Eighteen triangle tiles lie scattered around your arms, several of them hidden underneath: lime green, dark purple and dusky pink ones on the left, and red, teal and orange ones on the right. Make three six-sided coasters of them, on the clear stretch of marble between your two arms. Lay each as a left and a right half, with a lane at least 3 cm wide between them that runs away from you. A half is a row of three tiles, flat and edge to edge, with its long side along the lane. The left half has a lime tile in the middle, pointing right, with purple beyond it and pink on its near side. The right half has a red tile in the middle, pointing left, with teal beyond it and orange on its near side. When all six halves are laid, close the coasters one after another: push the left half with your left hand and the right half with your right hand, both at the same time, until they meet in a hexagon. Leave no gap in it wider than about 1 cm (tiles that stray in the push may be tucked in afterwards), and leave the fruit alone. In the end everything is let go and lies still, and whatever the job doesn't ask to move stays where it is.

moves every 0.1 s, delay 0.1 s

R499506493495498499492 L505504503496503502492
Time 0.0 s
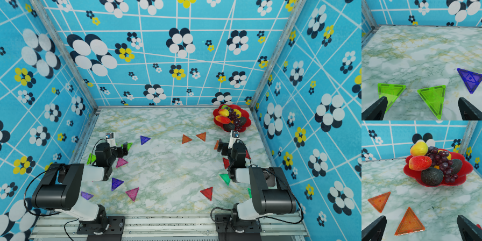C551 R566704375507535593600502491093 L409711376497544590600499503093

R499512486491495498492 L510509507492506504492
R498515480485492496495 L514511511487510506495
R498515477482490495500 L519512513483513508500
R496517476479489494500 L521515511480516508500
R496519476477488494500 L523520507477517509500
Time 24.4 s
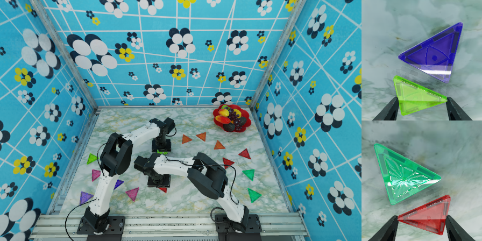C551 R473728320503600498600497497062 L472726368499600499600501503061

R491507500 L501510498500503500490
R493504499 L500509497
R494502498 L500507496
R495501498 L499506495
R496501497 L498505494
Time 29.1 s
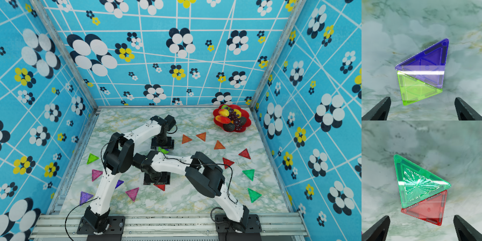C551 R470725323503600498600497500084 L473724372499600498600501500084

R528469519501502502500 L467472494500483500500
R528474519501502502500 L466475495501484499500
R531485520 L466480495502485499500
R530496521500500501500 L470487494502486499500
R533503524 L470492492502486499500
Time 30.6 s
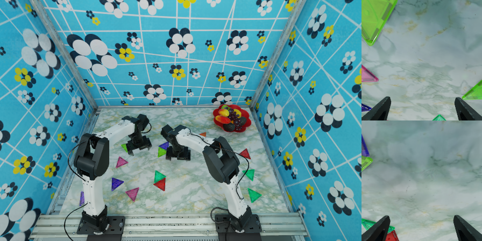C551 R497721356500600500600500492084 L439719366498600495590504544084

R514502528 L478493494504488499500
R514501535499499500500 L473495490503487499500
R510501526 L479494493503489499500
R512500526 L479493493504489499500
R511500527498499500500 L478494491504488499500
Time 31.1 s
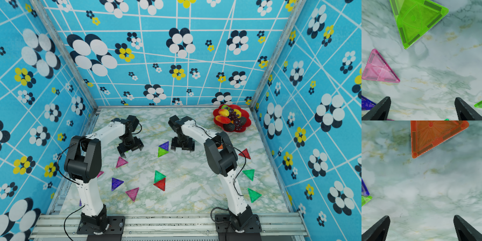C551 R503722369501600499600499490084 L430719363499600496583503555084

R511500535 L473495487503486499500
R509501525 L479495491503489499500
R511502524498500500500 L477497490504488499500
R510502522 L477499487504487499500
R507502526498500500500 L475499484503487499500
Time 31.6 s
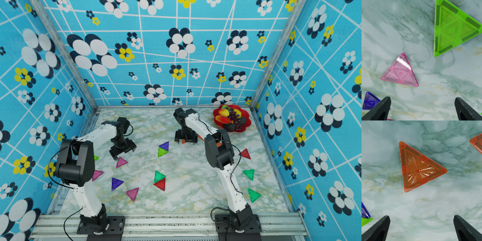C551 R507722382500600500599500490084 L420720358499600496575503566084

R506504522 L477501488504486499500
R508505515497501499500 L484504492504487499500
R507505510497501499500 L489506492503488499500
R505505506497500499500 L492506494503489500500
R503504503 L495502497504492500500
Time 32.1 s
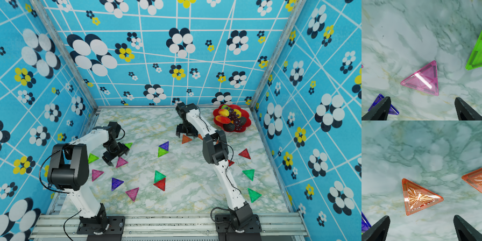C551 R509723392500600501599500488084 L412723354500600496564504577084

R502505500 L498502498504493500500
R502507499 L499502499504493500500
R502509499498501500500 L499504499503492499500
R501511501 L499506498503492499500
R501512502 L499507498502492500500
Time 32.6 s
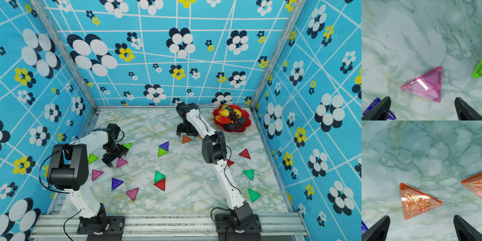C551 R509724393501600499599499489084 L412725355500600498559502581084

R500510501 L500506497502494500500
R500507501 L500503498502495499500
R499504501 L500503497501497499500
R499503501 L500502496
R499503501 L500502496
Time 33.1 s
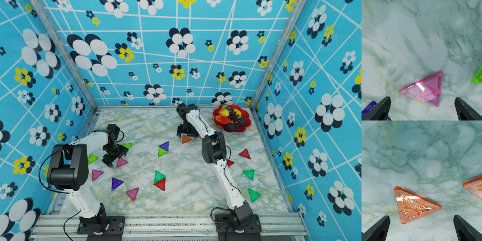C551 R510726392501600498599498488084 L411726355500600499557501582084

R499503501 L501502495
R499503501 L501501496
R499503501 L501499498
R499503500 L501497501
R499502499 L500496502
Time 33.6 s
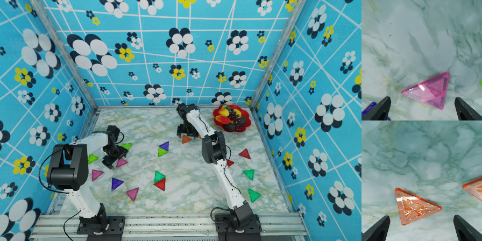C551 R510727393501600498599499488084 L411727354500600498555502583084

L500497501
hold
hold
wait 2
R500502500500500500492 L501503499500500500492
R500505501500499500492 L502506498500499500492
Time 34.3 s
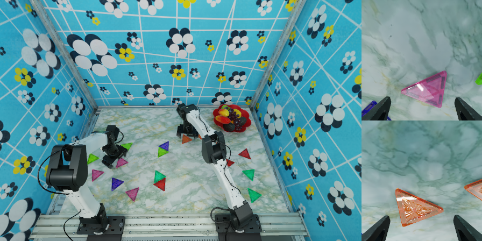C551 R510727393501600498599499488081 L411726354500600499555501584081

R500504501 L502506498500499500495
R499505502 L502506500
R500507501 L501507501
R500507500 L501507501
R500506500 L502507500
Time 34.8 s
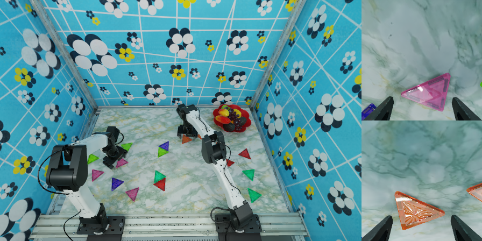C551 R509729393500600498599499488077 L411728353500600500554500584077

R500504500 L502506501
L502505500
L501505499
L501505499
L501505498
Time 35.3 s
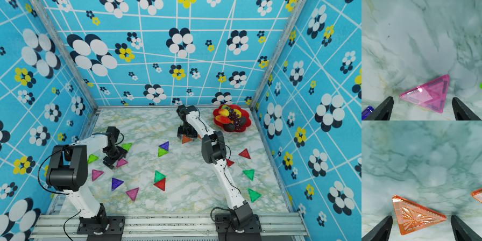C551 R509730393500600498599499488077 L411728354500600501554499584077

L501505499
L501505498
L500504498
L500502499
hold
hold
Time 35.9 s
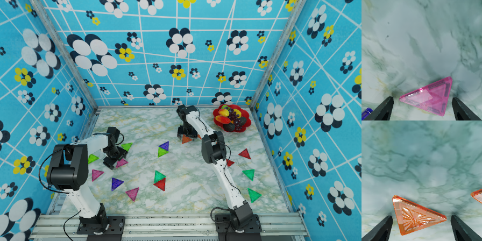C551 R509730393500600498599499489077 L411729353500600499554500584077

hold
R500499500500500500473 L500500500500500501473
R500499500500500500473 L500500500500500501473
R501499500500500499485 L500499500500500500486
R501498500500500499489 L501499500500501500489
R501489500501500500489 L501489500500501500489
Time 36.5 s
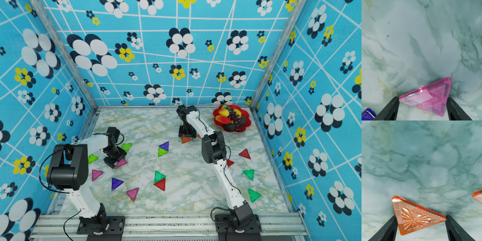C551 R509730393500600498599500489062 L411729353500600499553500585062

R500479501503500501489 L500480500500501500489
R500467501505500502490 L508473504500504500490
R500455500506500502490 L516468509501507500490
R498451487504499501490 L525472513502511500490
R497452474501499500490 L528479511502513500490
R498462474 L521486506501510500490
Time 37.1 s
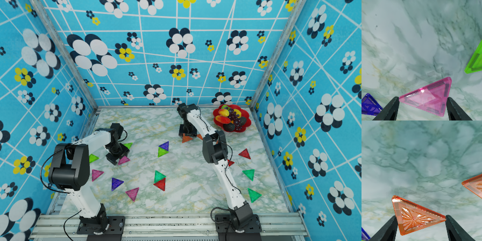C551 R511723390500600497599499489062 L418723356500600499560501580062

R494474468501499500490 L519491504500510500490
R491485464 L518494505500510500490
R490489460503499501490 L522495507500512500490
R486486466507500503490 L524495507500513500490
R483485470509500504490 L524495507500513500490
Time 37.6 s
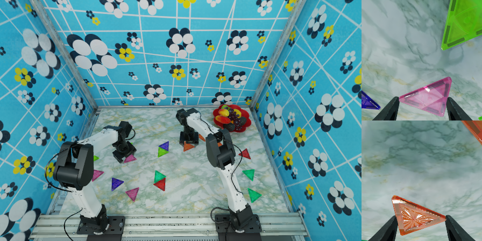C551 R511721371504599491600495493062 L427722357500600499570501571062

R484487470509501504490 L523494506501512500490
R483488469508501504490 L523495505501512500490
R483490468507502504490 L523494505501512500490
R483490468507502504490 L523495505500512500490
R481490467506502504490 L524495505500513500490
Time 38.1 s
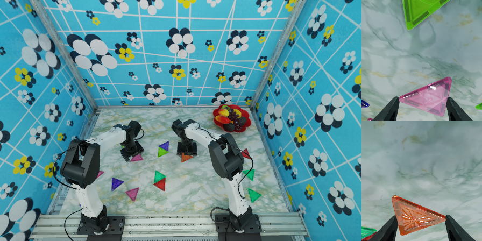C551 R507720354504600493600496495062 L436722358500600499580501560062

R480490466506502503490 L524495504500513500490
R479490467506502503490 L524495503501513500490
R479492466505502503490 L524494503501513500490
R478493466505503503490 L524494503501513500490
R478494466504503503490 L524494504501512500490
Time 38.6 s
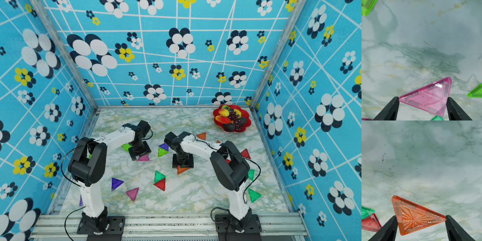C551 R501721337503600495600496498062 L446722359500600499588501548062

R475496467504503503490 L523495503500512500490
R473498468504503503490 L523495502500512500490
R472499468504503503490 L523495502500513500490
R469498470503503503490 L524495501500513500490
R467496472503504503490 L524495501501513500490
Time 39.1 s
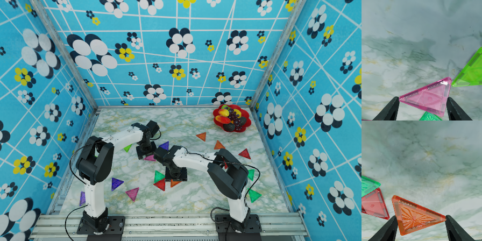C551 R492723322504600496600496501062 L456722359500600498594501535062

R465496474503504503490 L524495501501513500490
R459497478503504503490 L526496500501514500490
R457499483502503502490 L526497501500514500490
R462501487502503501490 L524498501500513500490
R471504491501503501490 L520501501500512500490
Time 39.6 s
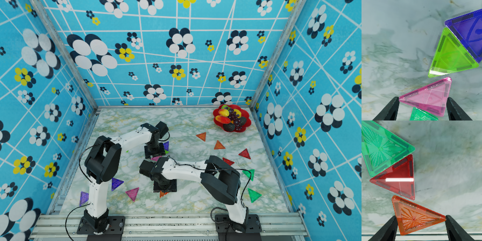C551 R478723312501600498600499502062 L466723358500600499598501520062

R479506494501503500490 L517503501501511500490
R482507497 L515504502501511500490
R482507498 L514504503501510500490
R485503499 L511501505502507499490
R488503500 L508500506502506499490
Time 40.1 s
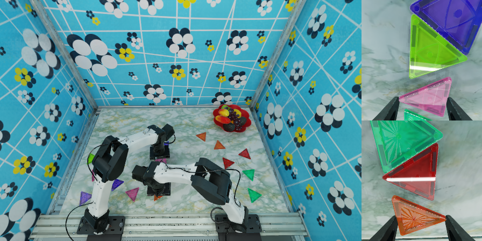C551 R473726310503600498600497500062 L471727357498600497600502509062

R490504501 L505501507503506498490
R490506502 L505503507503506499490
R491509501 L505506507502506499490
R493510501501500501490 L503508505501506499490
R494508501 L502506504501505500490
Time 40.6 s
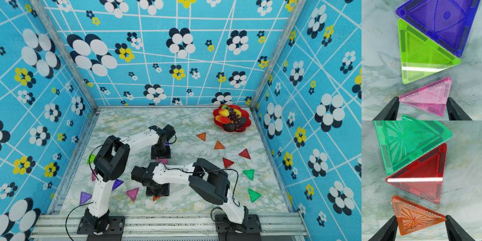C551 R472728310502600498600498500062 L472729358499600498600501505062

R496506500 L502502504502504499490
R497505499 L501500503502503499490
R499505499 L501500502
R499505499
R499505499
